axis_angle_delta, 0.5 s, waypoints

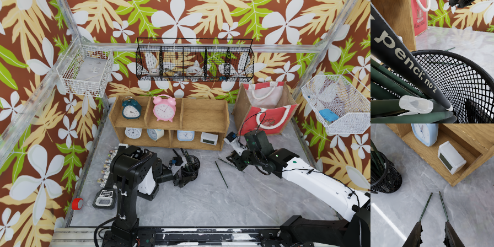R 292 -110 151, 49 41 -77, 67 -74 3, 30. L 282 66 47, 34 -92 -19, -94 -35 1, 83. Camera -124 97 872, 64 -1 -77, 0 -100 1

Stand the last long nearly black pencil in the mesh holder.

right position: 0.3 -1.1 -5.1; rotation: -0.62 0.75 0.24 20.9; gripper: 3.0
left position: 0.0 0.0 0.0; gripper: 7.8
